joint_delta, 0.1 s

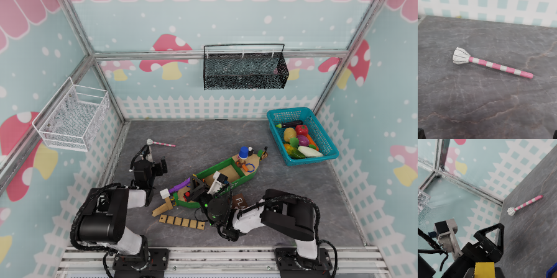R joints 72 114 46 69 42 61, 257 109 167, 87 49 1, 24 -41 -88, 12. L joints -2 88 23 44 -5 -4, 392 310 100, 92 7 -38, 10 -99 4, 93. Camera -118 47 886, 63 0 -78, 0 -100 0

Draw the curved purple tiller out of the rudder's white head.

R484473466506492494488
